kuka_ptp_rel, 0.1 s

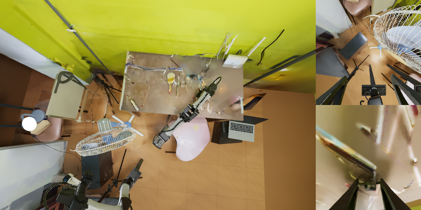R joints -98 147 130 -72 0 -1, -69 -724 19, 0 -2 -100, -99 12 0, 47. L joints 14 77 97 -85 6 11, 269 279 309, 44 1 -90, 3 -100 0, 93. Camera 73 -265 1254, 11 -14 -98, -80 -60 0

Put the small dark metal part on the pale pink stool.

R: PTP_REL {A1 -0.63, A2 -1.55, A3 -1.36, A4 -0.67, A5 0.00, A6 -0.65}
R: GRIP(42.4)
